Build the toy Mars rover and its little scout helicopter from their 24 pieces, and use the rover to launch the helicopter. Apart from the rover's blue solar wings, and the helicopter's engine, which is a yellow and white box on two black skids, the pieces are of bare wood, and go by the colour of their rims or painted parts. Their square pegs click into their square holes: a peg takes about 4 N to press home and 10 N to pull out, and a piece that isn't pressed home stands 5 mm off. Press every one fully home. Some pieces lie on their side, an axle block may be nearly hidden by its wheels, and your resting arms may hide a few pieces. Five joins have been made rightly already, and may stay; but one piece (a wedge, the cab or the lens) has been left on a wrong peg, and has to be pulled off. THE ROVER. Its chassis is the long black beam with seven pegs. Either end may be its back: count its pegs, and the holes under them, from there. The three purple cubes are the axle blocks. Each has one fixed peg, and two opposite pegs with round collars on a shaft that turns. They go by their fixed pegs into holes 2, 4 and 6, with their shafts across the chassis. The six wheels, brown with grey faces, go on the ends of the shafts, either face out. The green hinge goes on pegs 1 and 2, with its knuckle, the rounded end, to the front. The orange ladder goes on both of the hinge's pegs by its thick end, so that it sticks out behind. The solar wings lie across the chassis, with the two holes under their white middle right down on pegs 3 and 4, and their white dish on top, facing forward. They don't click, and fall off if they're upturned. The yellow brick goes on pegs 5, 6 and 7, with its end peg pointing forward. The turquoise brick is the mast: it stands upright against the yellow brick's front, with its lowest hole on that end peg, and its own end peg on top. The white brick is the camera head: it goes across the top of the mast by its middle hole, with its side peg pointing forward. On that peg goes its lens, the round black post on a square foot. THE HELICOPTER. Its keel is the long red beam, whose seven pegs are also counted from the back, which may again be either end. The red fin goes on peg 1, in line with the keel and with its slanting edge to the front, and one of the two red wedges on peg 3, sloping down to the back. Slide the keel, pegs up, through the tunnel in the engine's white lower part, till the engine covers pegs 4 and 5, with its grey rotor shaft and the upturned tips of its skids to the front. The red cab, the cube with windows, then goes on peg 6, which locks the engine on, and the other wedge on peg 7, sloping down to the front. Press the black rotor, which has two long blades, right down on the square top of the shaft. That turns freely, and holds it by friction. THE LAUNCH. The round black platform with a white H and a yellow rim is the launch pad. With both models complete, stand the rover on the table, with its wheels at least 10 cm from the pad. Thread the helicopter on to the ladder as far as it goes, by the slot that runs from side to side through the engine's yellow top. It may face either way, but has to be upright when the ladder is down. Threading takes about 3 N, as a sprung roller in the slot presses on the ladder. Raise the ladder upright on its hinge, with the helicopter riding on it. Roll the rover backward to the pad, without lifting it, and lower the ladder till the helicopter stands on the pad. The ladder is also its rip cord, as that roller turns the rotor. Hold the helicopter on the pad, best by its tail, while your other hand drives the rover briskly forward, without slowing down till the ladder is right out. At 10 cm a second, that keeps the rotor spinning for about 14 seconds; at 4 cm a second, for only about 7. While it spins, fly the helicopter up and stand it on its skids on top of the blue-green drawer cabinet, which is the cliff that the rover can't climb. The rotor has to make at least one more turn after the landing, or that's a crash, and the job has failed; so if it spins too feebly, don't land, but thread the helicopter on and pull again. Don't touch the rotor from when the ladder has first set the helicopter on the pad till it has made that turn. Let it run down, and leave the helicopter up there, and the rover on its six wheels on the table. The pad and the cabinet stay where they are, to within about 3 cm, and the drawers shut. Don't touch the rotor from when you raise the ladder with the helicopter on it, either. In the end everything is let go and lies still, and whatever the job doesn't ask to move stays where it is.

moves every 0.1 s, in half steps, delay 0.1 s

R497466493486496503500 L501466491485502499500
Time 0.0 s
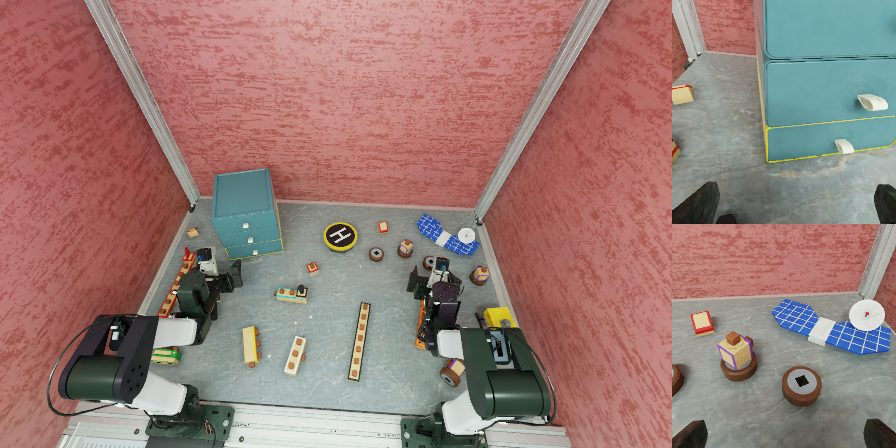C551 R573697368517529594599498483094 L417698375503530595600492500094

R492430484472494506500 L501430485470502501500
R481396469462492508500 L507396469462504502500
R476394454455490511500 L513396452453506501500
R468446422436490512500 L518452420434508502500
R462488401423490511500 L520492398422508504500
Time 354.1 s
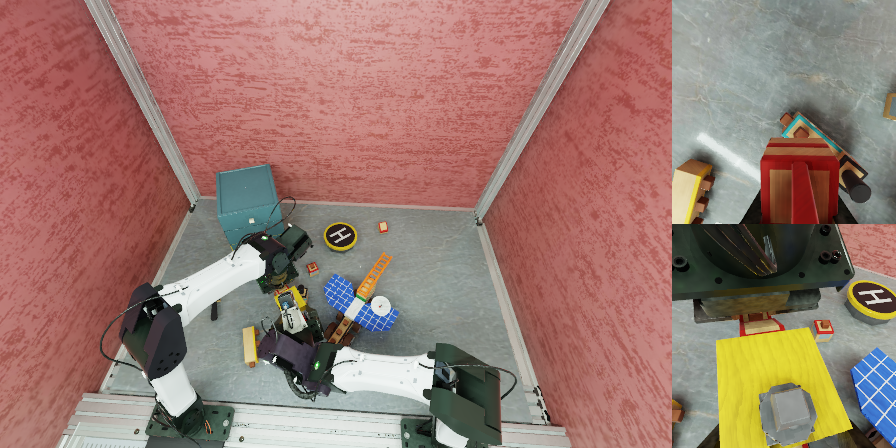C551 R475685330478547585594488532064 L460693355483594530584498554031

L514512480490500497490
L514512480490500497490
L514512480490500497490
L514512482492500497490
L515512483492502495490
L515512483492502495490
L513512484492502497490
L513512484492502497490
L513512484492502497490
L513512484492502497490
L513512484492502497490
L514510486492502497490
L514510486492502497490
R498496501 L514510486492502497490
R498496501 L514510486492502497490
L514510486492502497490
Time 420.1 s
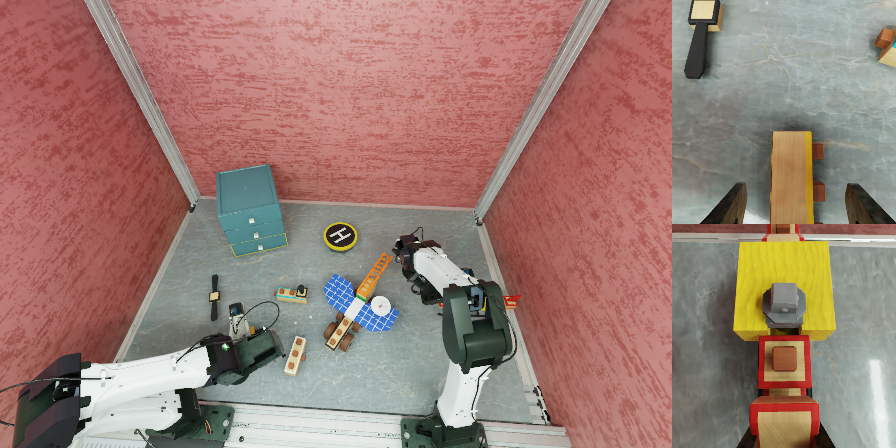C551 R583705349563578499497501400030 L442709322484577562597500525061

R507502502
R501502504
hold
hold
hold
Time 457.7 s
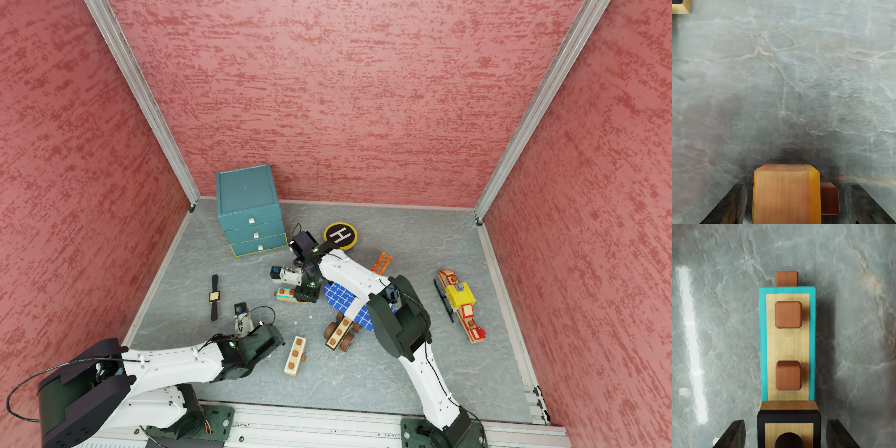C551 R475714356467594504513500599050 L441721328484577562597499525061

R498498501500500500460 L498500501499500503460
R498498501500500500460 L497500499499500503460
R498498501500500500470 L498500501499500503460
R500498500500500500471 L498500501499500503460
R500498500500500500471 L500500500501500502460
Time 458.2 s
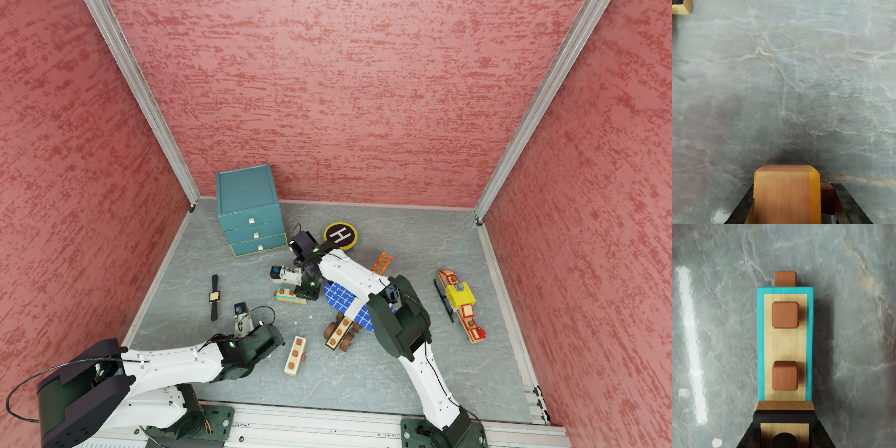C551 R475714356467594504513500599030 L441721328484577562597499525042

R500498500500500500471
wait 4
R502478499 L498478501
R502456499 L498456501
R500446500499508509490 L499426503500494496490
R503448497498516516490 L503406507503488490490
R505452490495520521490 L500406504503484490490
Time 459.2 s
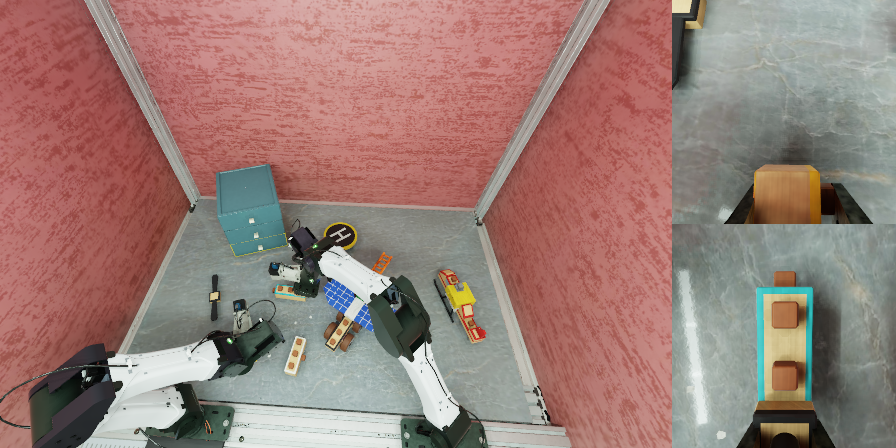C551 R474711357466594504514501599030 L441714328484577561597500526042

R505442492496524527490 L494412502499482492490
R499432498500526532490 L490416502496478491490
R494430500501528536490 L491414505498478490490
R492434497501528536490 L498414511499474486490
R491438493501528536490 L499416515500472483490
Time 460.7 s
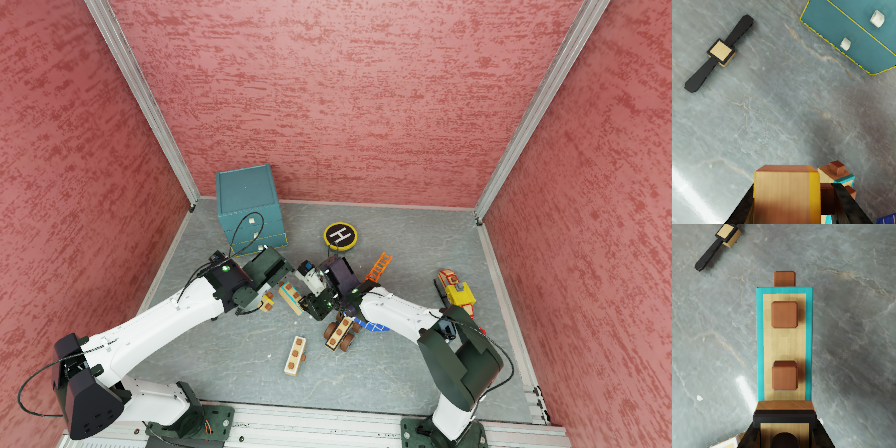C551 R478701341432570521557533575030 L447676343477582553565473571042

R486434482508544555490 L506496498499494492490
R489434483508546555490 L506494500499496492490
R492434484508546555490 L506494500500498494490
R493432488508548555490 L504494500500500494490
R496430489509548557490
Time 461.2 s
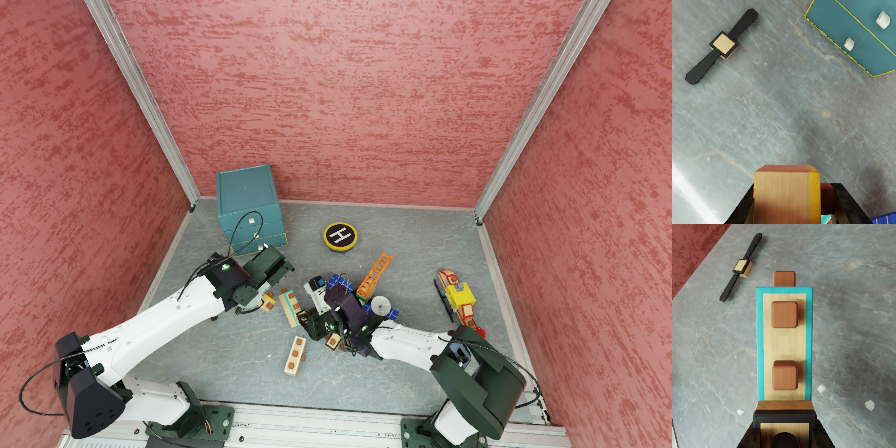C551 R477700332424556534563549560030 L447676343477583551562471573042

R498428490507550557490
R503428490508550559490 L502496499
R505426492508552559490 L500496500
R508424493507552562490
R511424496507552562490
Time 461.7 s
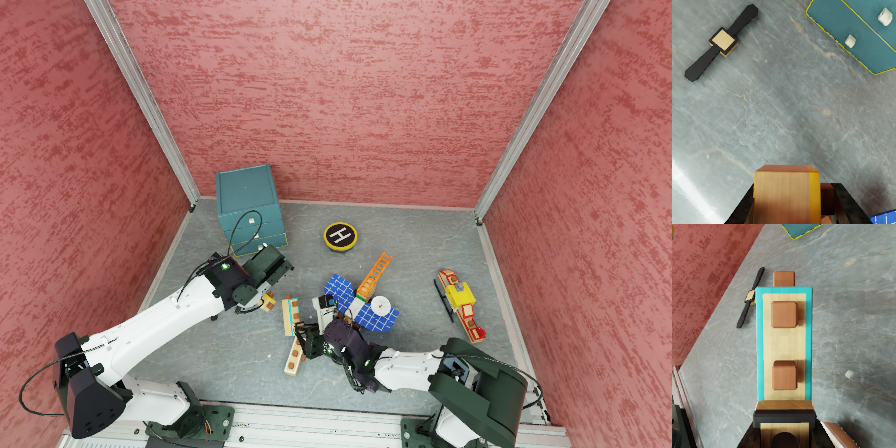C551 R476699324424541551564564543030 L447676343478583551561471574042

R514430499504554561490
R519440499501554558490
R522448500498554556490
R527448503498554556490
R528448506498556555490
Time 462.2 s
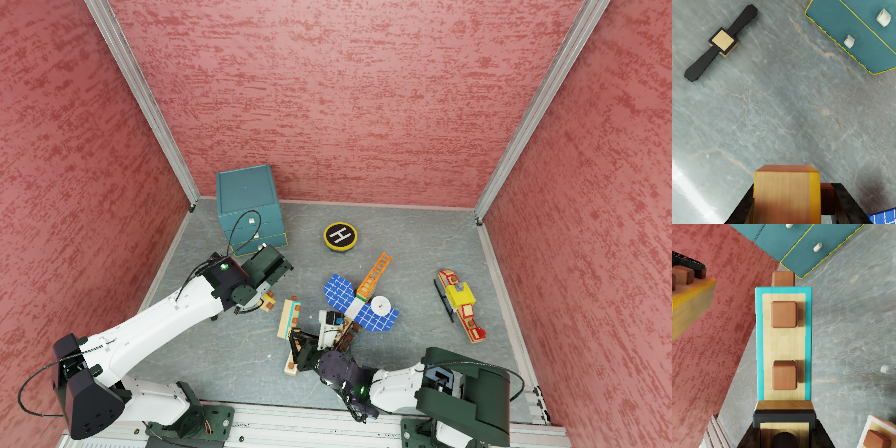C551 R474694318432521570553581527030 L447676343479583551561471573042

R529446508498554555490
R528442511496554555490
R523436515499544548490
R521438515499532537490
R521446515502524527490
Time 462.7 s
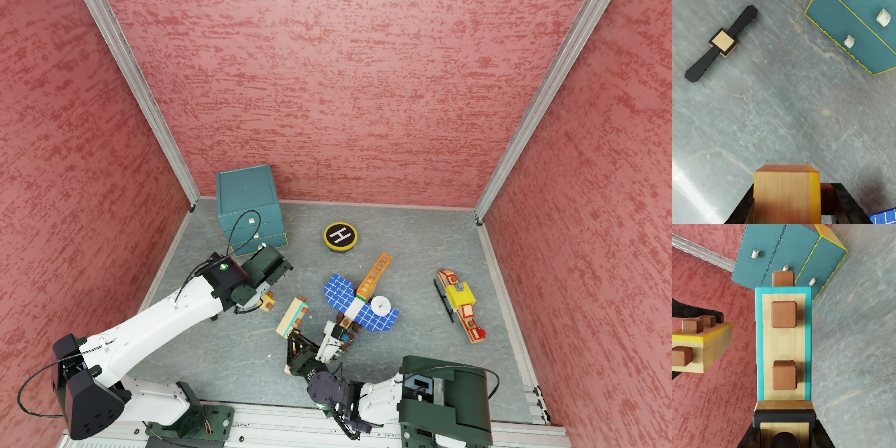C551 R474689318445511583540590514030 L447676343479583551562471573042

R519452510501518519490
R515452505502514516490
R513450501501510514490
R511452502503510514490
R513460501502508512490
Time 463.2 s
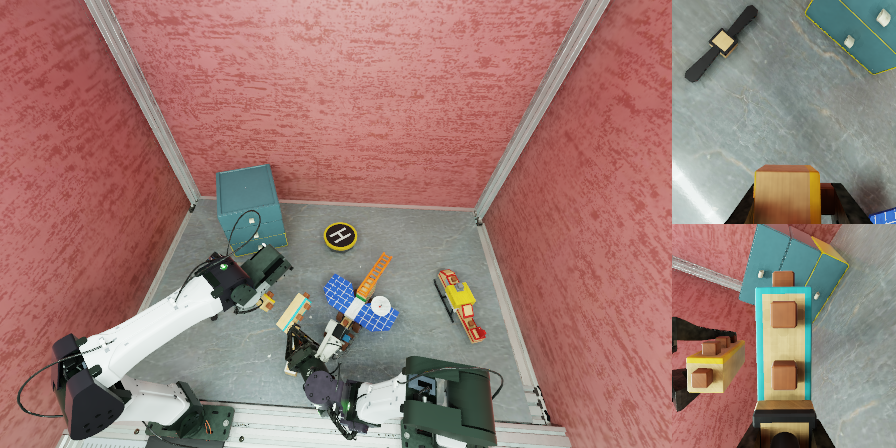C551 R474685319450509586536593512030 L447676343479583551562471573042

R513466501502508512490
R515470501502508512490
R513468501502508512490
R513468501502506512490
R513468501502506512490
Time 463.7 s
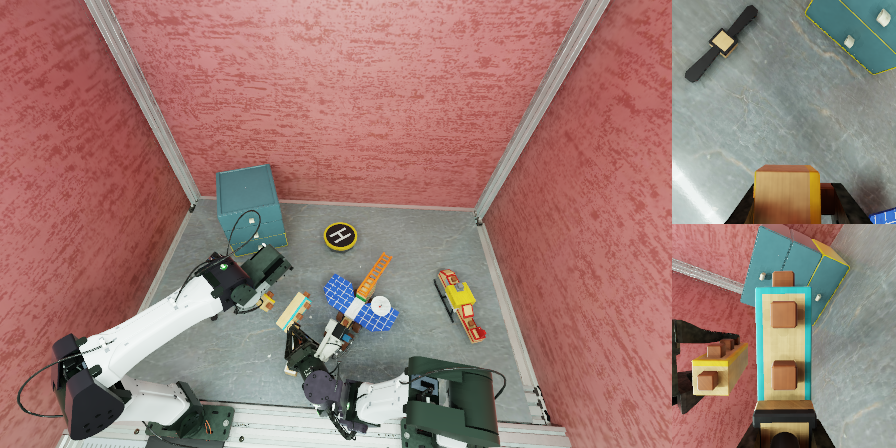C551 R474685319450509586536593511030 L447676343479583551562471573042

R511472502502506510490
R509482501503504507490
R506492500
hold
hold
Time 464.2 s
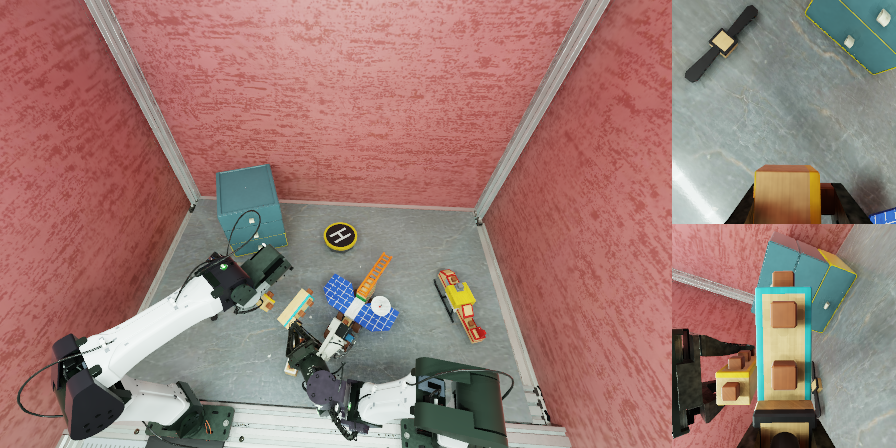C551 R476680319453505588531594511030 L447676343479583551562471573042

R502506499
R502506499
R502508499
R500508500
R500506500
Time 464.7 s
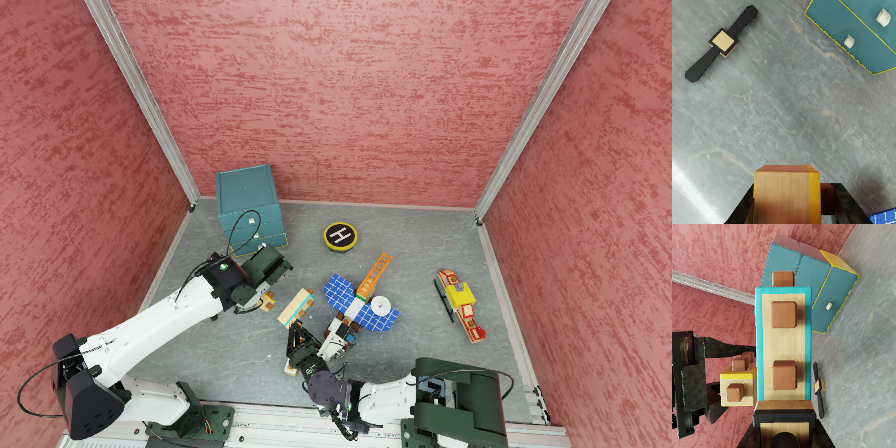C551 R476680319453504588530595512030 L447676343479583551562471573042

R499506498
R499506498
R497504499
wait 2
R487480499
R476458499497500499490
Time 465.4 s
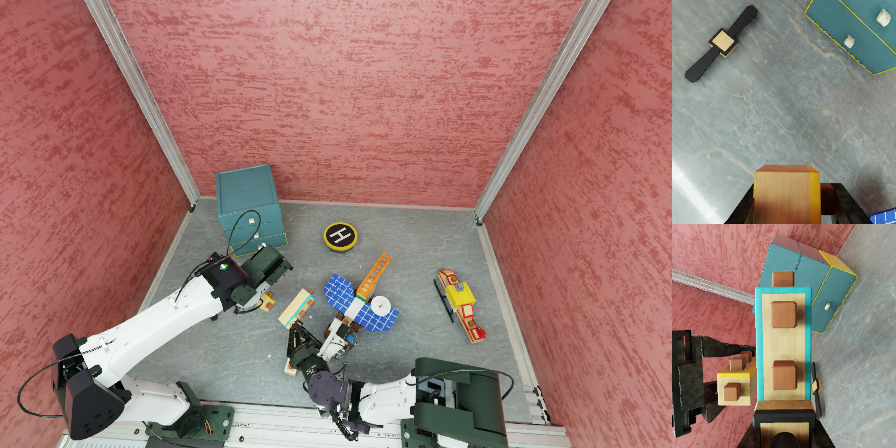C551 R476680319453504588531594512030 L447676343479583551562471573042

R467434498
R463416497498500501490
R478440500
R492474501
R501498502497504493490
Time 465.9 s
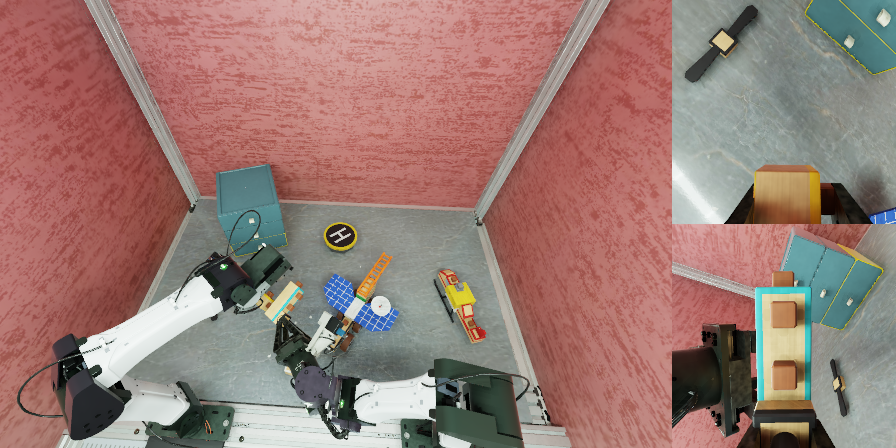C551 R470670319451504587530594513030 L447676343479583551562471573042

R503498501
R503490503
R501486504
R501482504500502506490
R501482502498502507490
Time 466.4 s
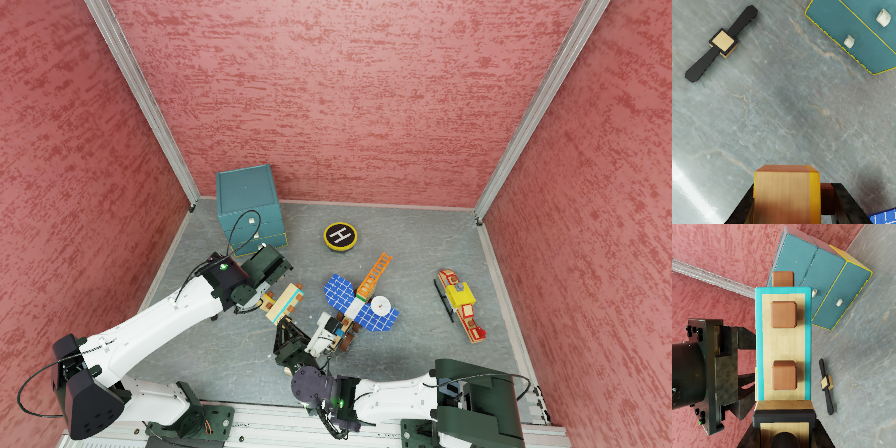C551 R470672318452507587535593512030 L447676343479583551562471573042

R501486502500502506490
R501492502
hold
hold
hold
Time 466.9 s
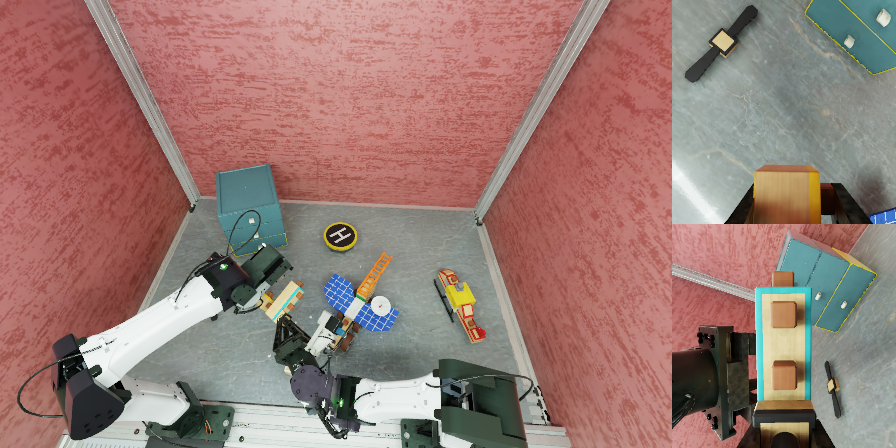C551 R470669319453506588533594511030 L447676343479583551562471573042

R499502503
R500502504
R498504505
R497506503
R497508503
R496508501
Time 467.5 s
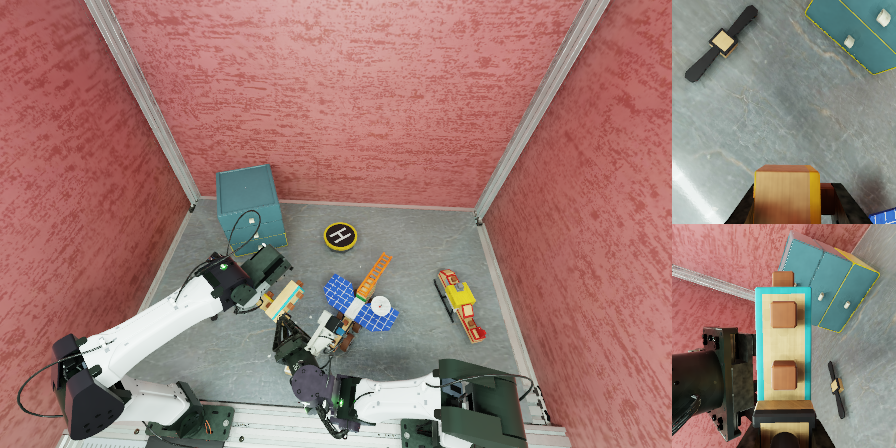C551 R470669319453505588531594511031 L447676343479583551562471573042

R496508501
R496508501
R496508501
R496508501
R496506501
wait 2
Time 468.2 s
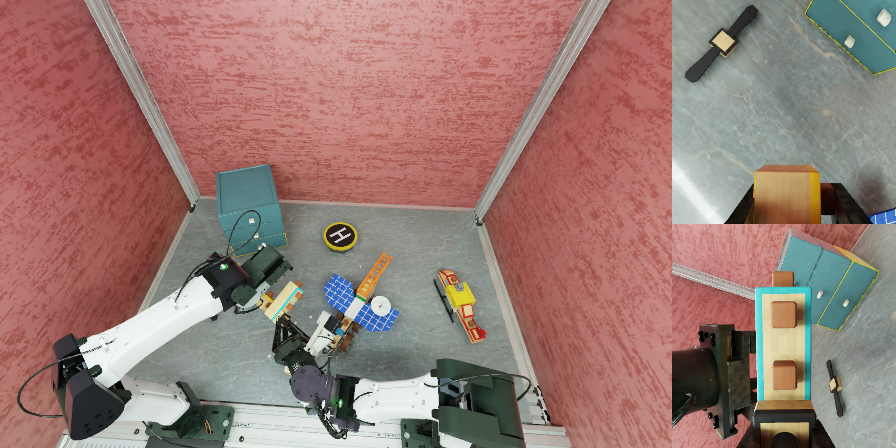C551 R470670319452506588532594511031 L447676343479583551562471573042

hold
L503500497
L507500495
L507500495
L504500499
L504498499
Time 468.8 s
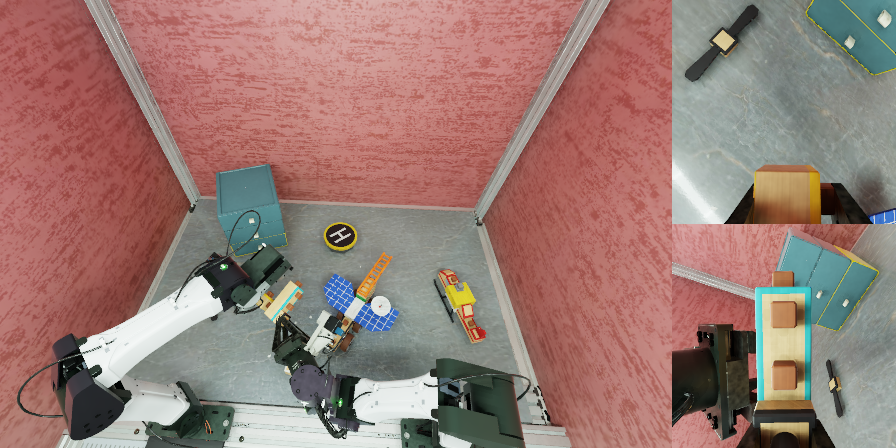C551 R470670319452506588532594511031 L447676343479583551561471574042

L504498499
L504498500
L506498500
L504498500
L504498500
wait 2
L503498501
L503498501
L503498501
L503498501
L503498503
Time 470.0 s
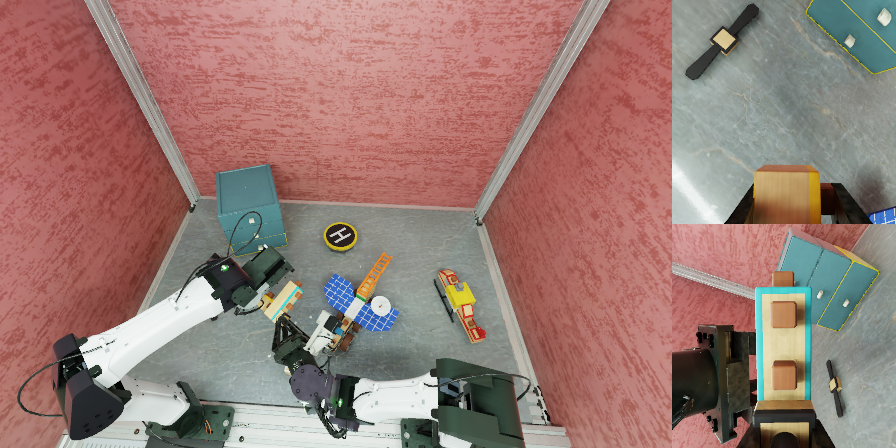C551 R470670319452506588532594512031 L448676342478583551561471574042

L503498503
L503498501
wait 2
L500498500
L502498499
hold
L503498497
L505500496
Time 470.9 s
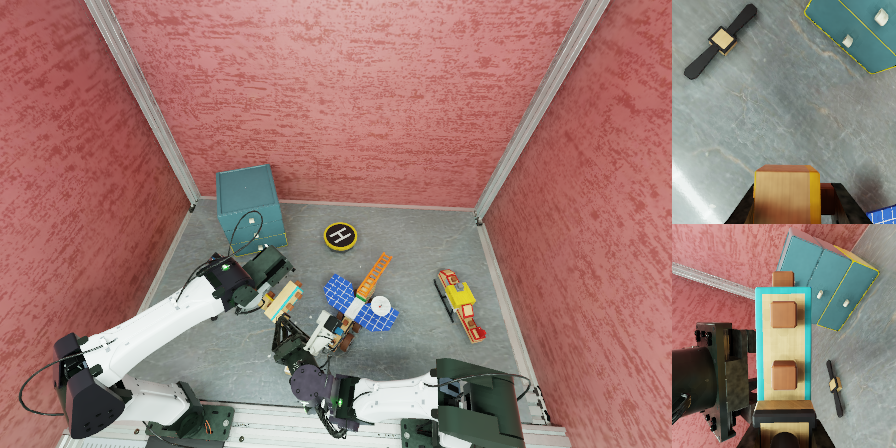C551 R470670319452506588532594512031 L448675342478583552561470573042

L505500496
L505500496
L505502496
L505502496
L506502498
L506502498
L506502498
L506502498
L506502498
L505502496
L505502496
L503502497
L503502497
L500504500
L494506502
L494506502
L492506501
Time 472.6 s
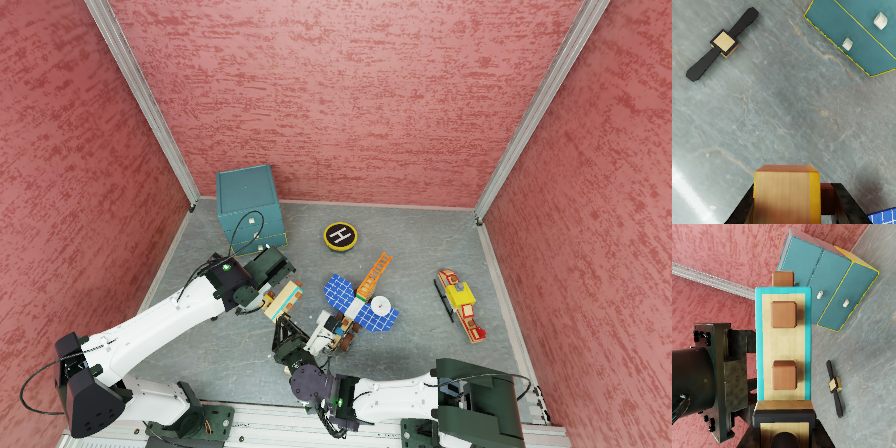C551 R470670319452506588532594512031 L448675342478583552561470574042

L496504500
L497504497
L499504496
L500504494
L502502493
L503502492
L503502492
L504502494
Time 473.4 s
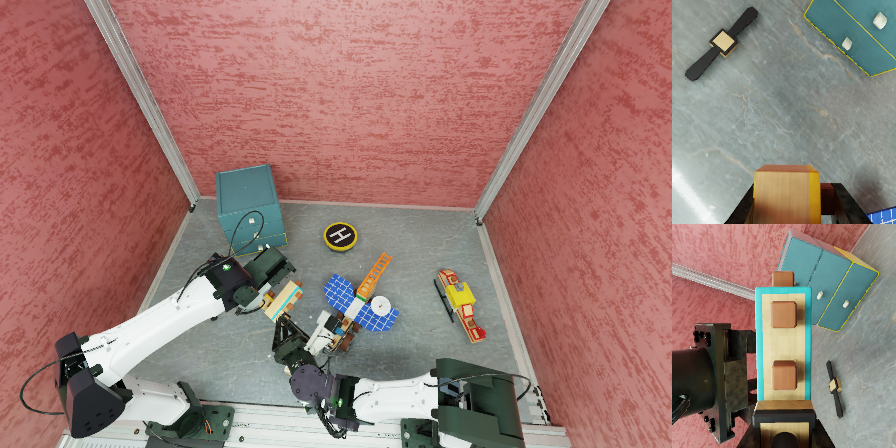C551 R470670319452506588532594511031 L448675342477582552561470574042

L504504494
L504504494
L504504494
L504504494
L504504494
L504504494
L502504495
L502504495
L502504495
L502504495
L502504495
R498502501 L502504495
R497502503 L502504495
R495502504 L506504493
R494502502 L508506493497504497490
R491506504499496498490 L521508488493506492490
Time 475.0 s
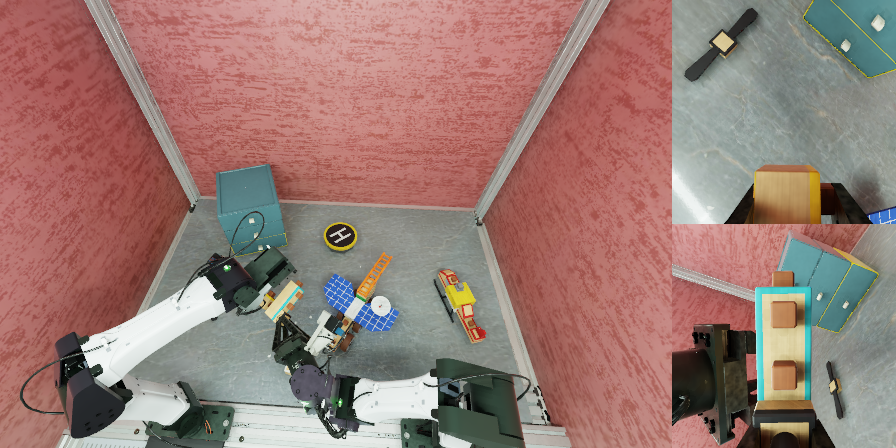C551 R470669319453505588532594511031 L448675342477582553560469574042

R486508503499494496490 L531512481490510487490
R484510504498492494490 L541514478486512482490
R482512503498492494490 L549516472485514478490
R482512503498492494490 L549516472485514478490
R482512503496492495490 L547516471483514479490
R482512503496492495490 L547516471483514479490
R484510502498492494490 L539516474486512482490
R484510502499492496490 L534514478487510484490
R486508501497494497490 L529512480489508487490
R487508501497494497490 L525512482489508489490
R490506502 L519510484490506491490
R490506502497496499490 L515508488493506492490
R489506500 L517508489493506492490
R489506500 L517508489493506492490
R489506500 L517508489493506492490
R489506500 L517508489493506492490
R490506502 L517508489493506492490
R490506502 L517508489493506492490
R490506502 L517508489493506492490
R490506502 L517508489493506492490
R489506500 L517508489493506492490
R489506500 L517508489493506492490
R490506502 L517508489493506492490
R489506500 L517508489493506492490
R490506502 L517508489493506492490
R496504500 L510506492496504495490
R499502498500498500490 L503504497497502497490
R501500497 L498502501500500500490
R505500496500500500490 L494500502501500502490
R507498495 L489500504501498504490
R510496494501502502490 L484498508503496507490
R513496495 L480496510505496509490
R510496494 L480496510505496507490
R510496494 L483496511505496507490
R510496494 L483496511505496507490
R511496496 L483496511505496507490
R511496496 L483496511505496507490
R511496496 L483496511505496507490
R510496498 L481494512505496509490
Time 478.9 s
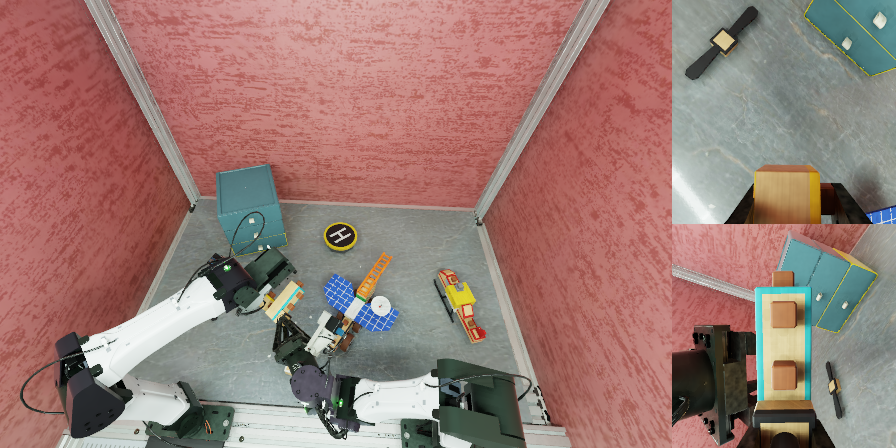C551 R471669319453506588532594511031 L448675342478582552561470574042

R506496500 L481494512507494506490
R504498499 L483494511507494506490
L485496510507496506490
L486496508504496505490
L491498505
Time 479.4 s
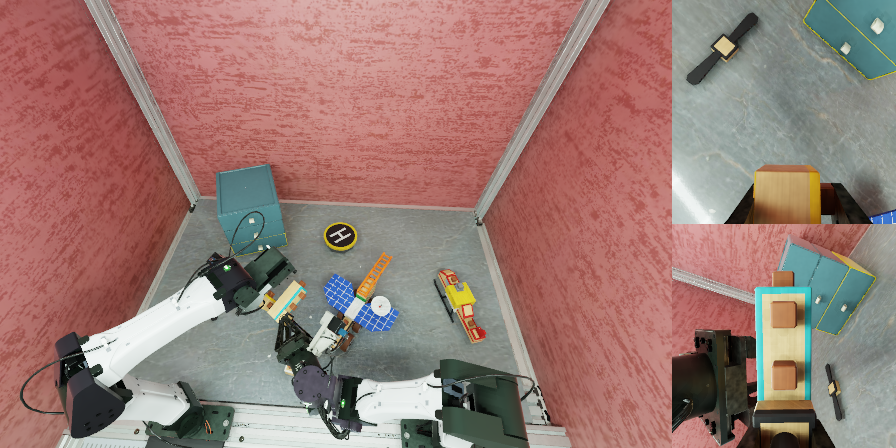C551 R472669319454505589532594511031 L447674343475581553561470574042

L494500502
hold
R491502504 L504508499496502495490
R484506508499496496490 L509514496492506490490
R488506502 L509514496493506492490
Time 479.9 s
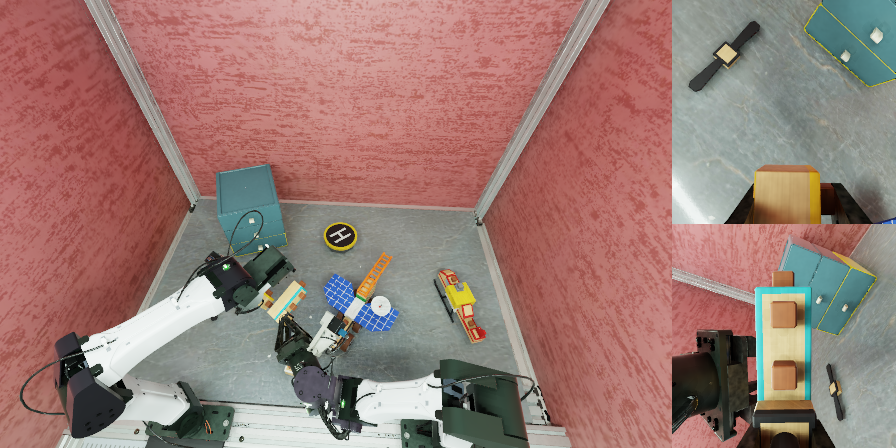C551 R472669319454505589531594511031 L446675343474581553561471574042

R490504497 L513510495495506491490
R493504494 L513504495496504491490
R497504497 L513502495496504491490
R504520499 L513502495496504491490
R509536501 L511502496496504491490
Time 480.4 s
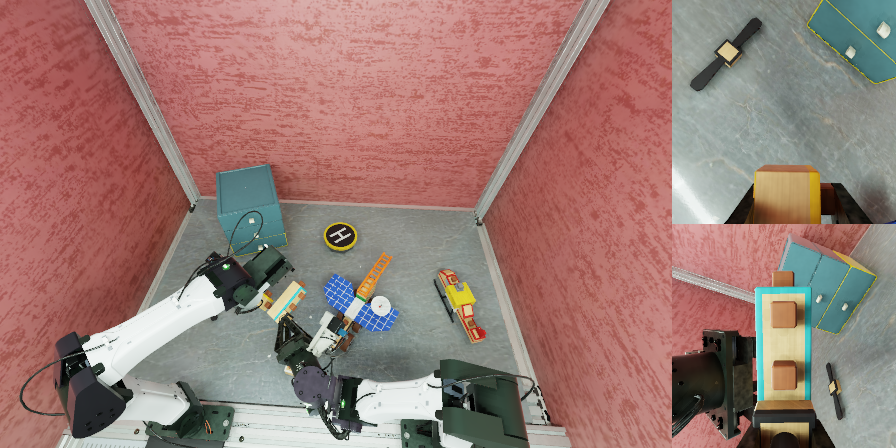C551 R472669319453505588532594511031 L446676343475582552562472574042

R511544502 L509500496497502493490
R508540503 L505498496
R501536504 L503498497
R498534505
R498532505
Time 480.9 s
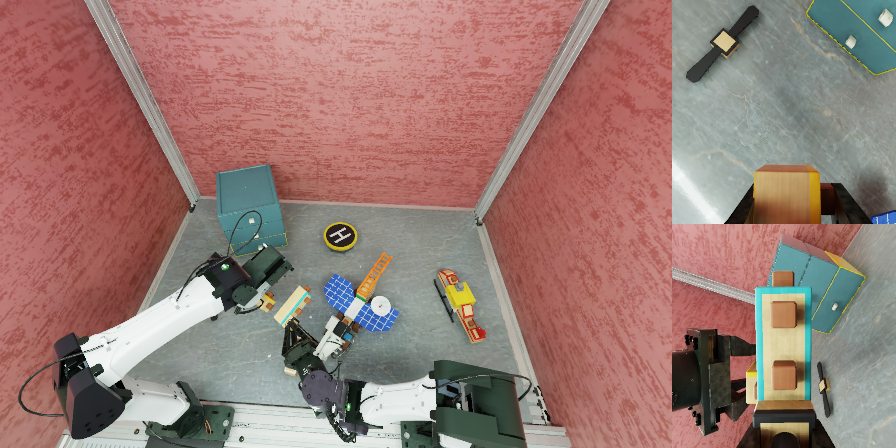C551 R475675318453506588532594511031 L447676343478583551562471573042

R498530505
R500532506
R501532508
R499528509
R497522508
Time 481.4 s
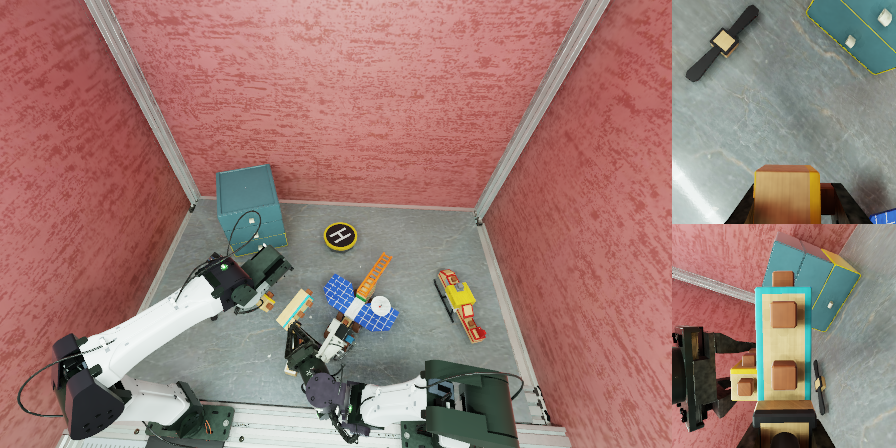C551 R476678318452505588532594512031 L447676342478583551562471573042

R494518507
R494518507
R496520506
R496520506
R496518506
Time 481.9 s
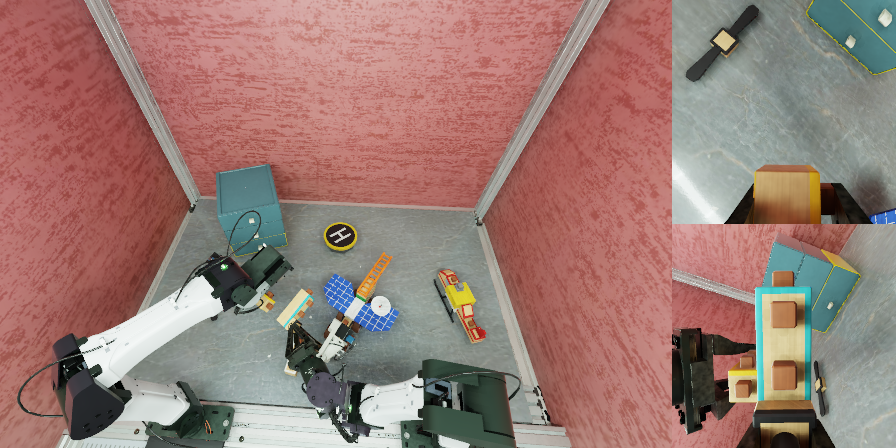C551 R476679318453505588531594512031 L447676342478583551561471573042

R497510503
R498504501
hold
hold
hold
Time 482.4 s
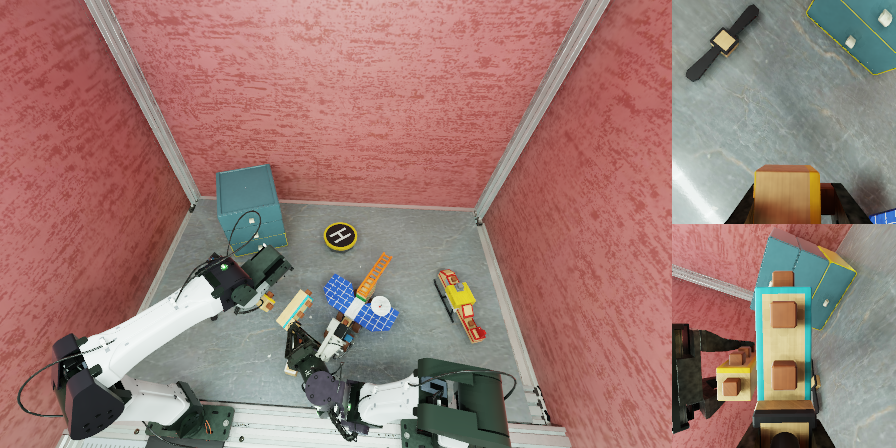C551 R475680319452506587533594511031 L447676342478583551561471574042

R491478499
R482456498
R474434499
R469414497
R480432497
R493464498
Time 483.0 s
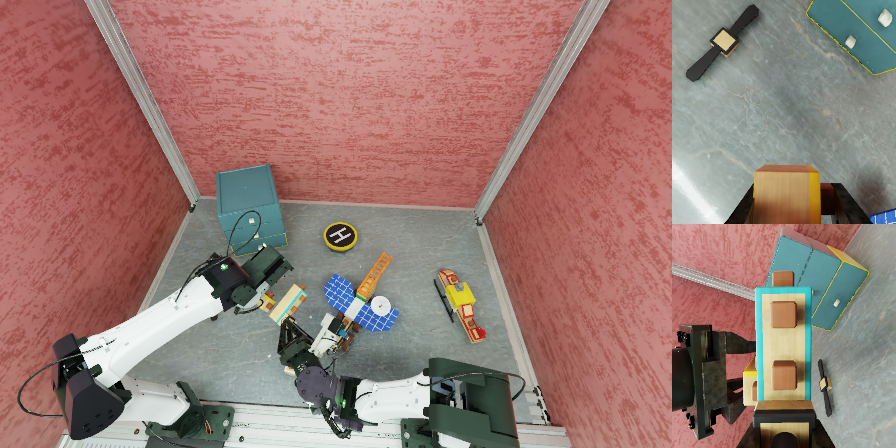C551 R471673319452506587532594512031 L447676342478583551561471574042

R500486496
R500488496
R500482496
R500480496
R499478496
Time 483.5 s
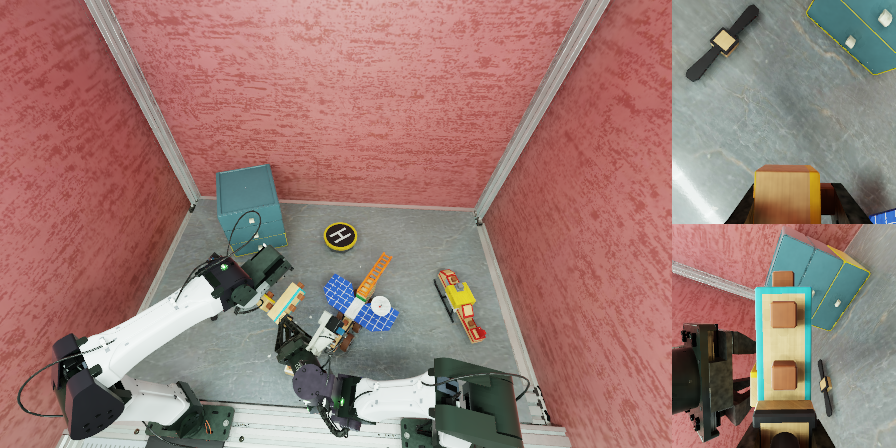C551 R471673319452508587535593511031 L447676342478583551561471574042

R499478498500500506490
R499484498
R500494500
hold
hold
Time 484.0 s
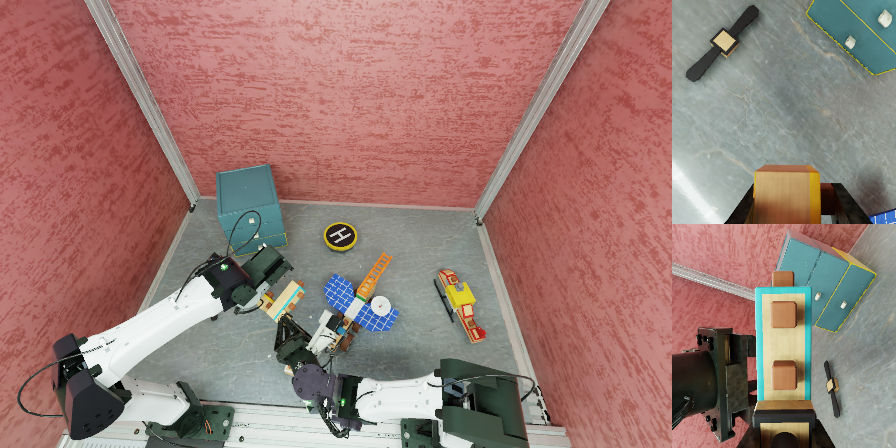C551 R471670319452506588533594511031 L447676343478583551561471574042

hold
R499502503
R498502505
R496502506
R496502506
R495504504
R497506503
R497508503
R496508501
R496508501
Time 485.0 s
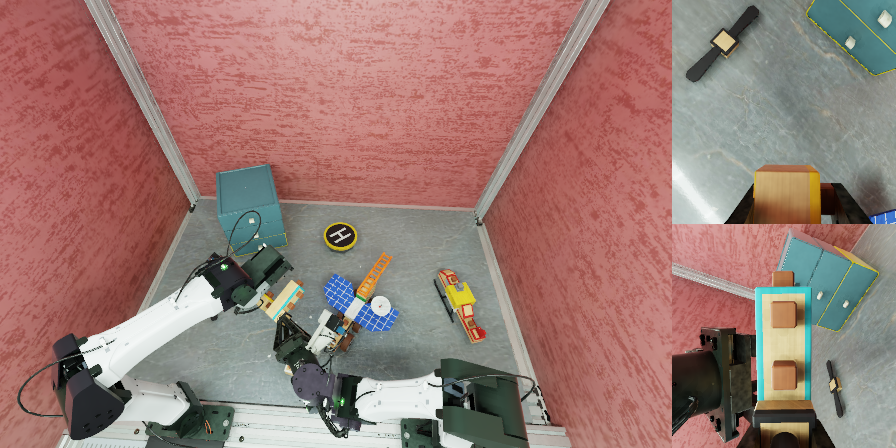C551 R470669319452506587532594511031 L447676343478583551561471574042

R497506503
R499506503
hold
hold
hold
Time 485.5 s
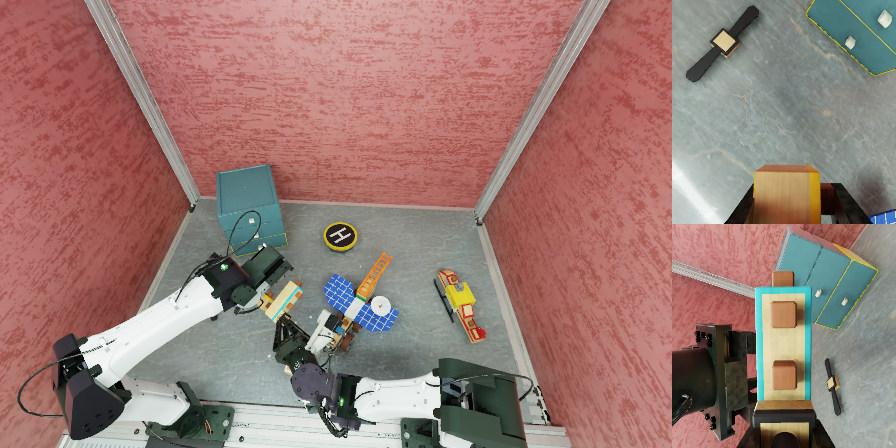C551 R470670319451507587533594511031 L447676343478583551561471574042

L501500497
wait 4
L502500499
L503502497
L503502497
L504502499
L504502499
L504502499
L504502499
hold
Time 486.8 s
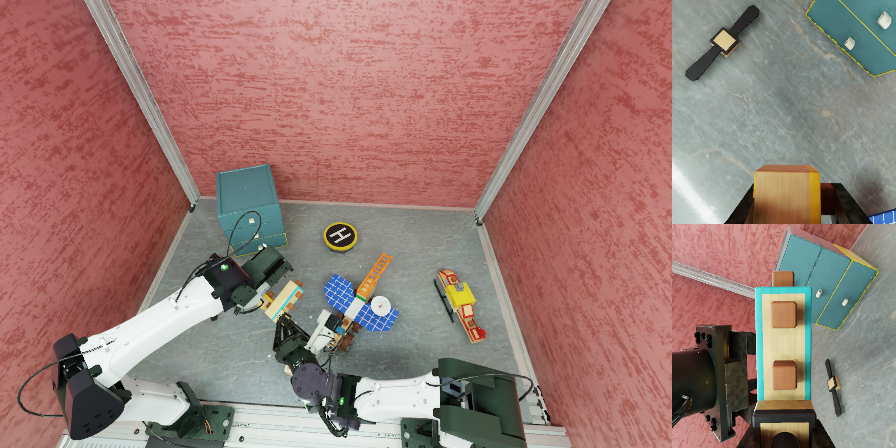C551 R470670319451506587532594511031 L447676342478583551560470574042

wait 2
L501500497
hold
L503500497
L503498497
L503498497
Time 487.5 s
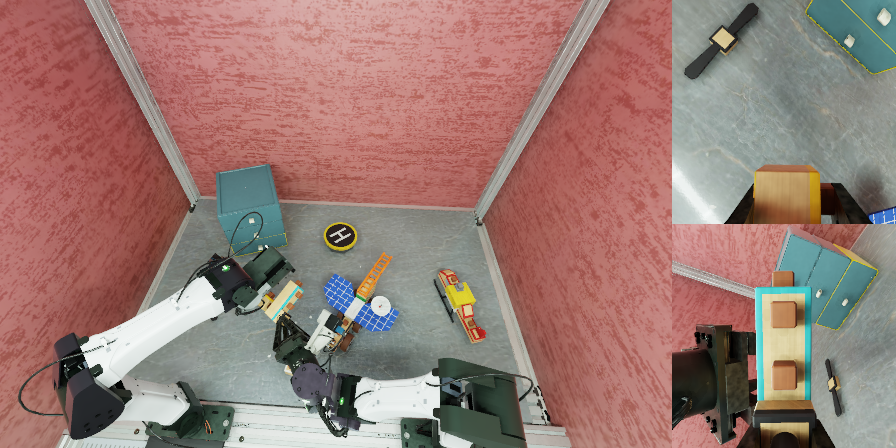C551 R470670319451506587532594511031 L448676342478583551561470574042

L504498494
L505498496
L506498498
L506498498
L506498498
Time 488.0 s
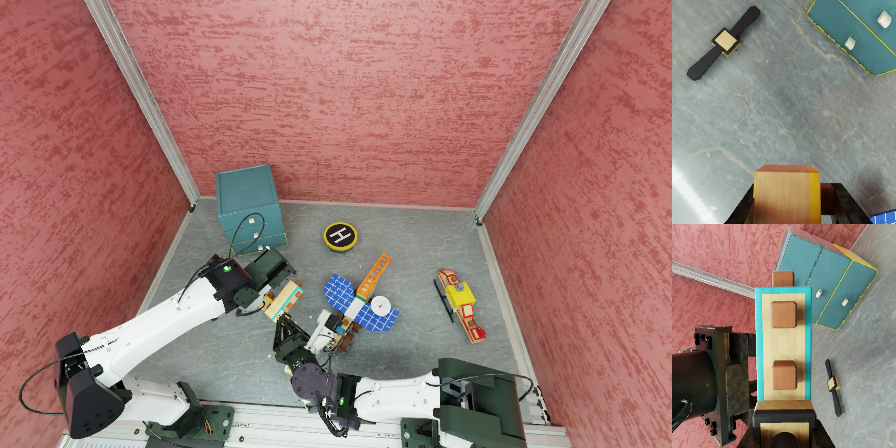C551 R470670319451506587532594511031 L448676342477582552561471574042

L506498498
L506498498
L506498498
L506498498
L506498498
L506498498
L506498498
L506500498
L506500498
L501500502
L497498508
L497498508
L496498506
L496500506
L493500505
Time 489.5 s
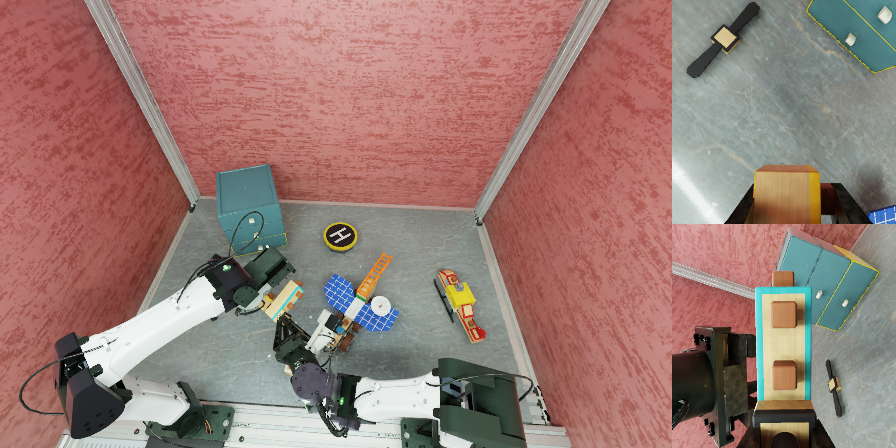C551 R470670319452506587532594511031 L449676341479584550561471574042

L493498505
L493496505
L494496502
L496496501
L498496501
L496496501
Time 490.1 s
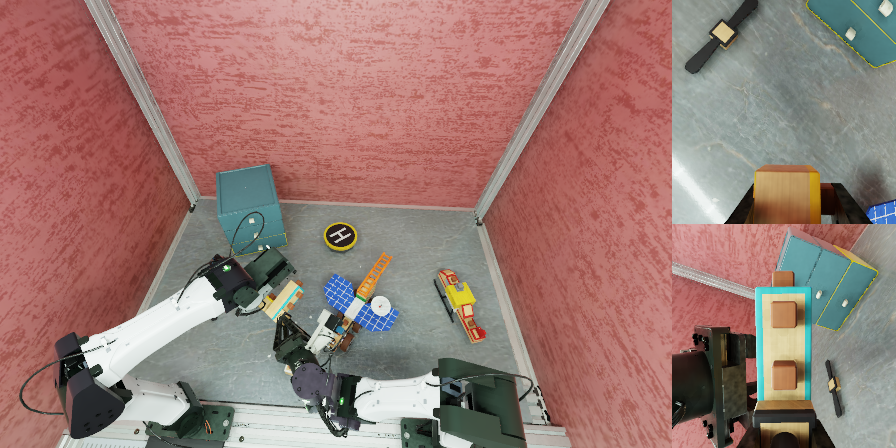C551 R470670319452506587532594511031 L449676341480584550561471573042

L497496503
L497496503
L497496503
L497496503
L497496503
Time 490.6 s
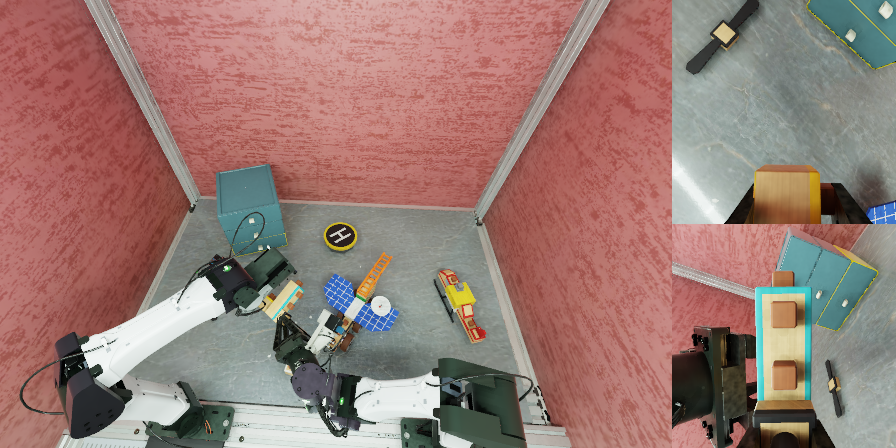C551 R470670319452506587532594511031 L449676341479584550561471574042

L499496503
L499496503
L499498503
hold
hold
